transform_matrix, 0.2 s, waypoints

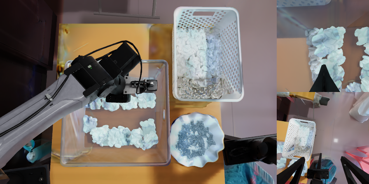R 278 -448 319, 47 1 -88, 1 -100 0, 92. L 257 0 62, -2 -25 -97, -99 16 -2, 0. Camera 165 -30 651, 13 -1 -99, -13 -99 0
right matrix: 0.881 0.014 0.473 0.278 0.013 -1.000 0.007 -0.448 0.473 0.000 -0.881 0.319; gripper: 0.092
left matrix: -0.163 -0.986 -0.021 0.257 -0.955 0.163 -0.247 0.000 0.247 -0.020 -0.969 0.062; gripper: 0.000

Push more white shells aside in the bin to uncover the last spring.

right matrix: 0.881 0.014 0.473 0.278 0.013 -1.000 0.007 -0.447 0.473 0.000 -0.881 0.319
left matrix: -0.146 -0.988 -0.054 0.255 -0.969 0.154 -0.194 0.009 0.200 0.024 -0.979 0.035
